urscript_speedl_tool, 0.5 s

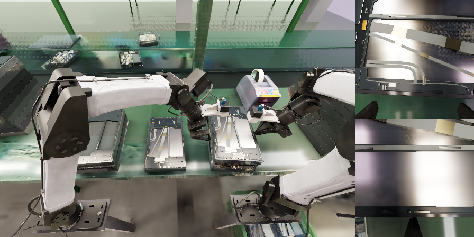R 308 456 313, -43 90 1, 5 1 100, 0. L 113 450 330, 56 83 -1, -4 1 -100, 94. Camera 557, 0 77 64, 100 -1 0

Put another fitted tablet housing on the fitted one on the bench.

speedl(in_tool([0.000, 0.001, -0.001, 0.00, 0.00, 0.00]), a=5) # right
rq_move(255) # right
speedl(in_tool([0.000, 0.000, 0.000, 0.00, 0.00, 0.00]), a=5) # left
rq_move(1) # left
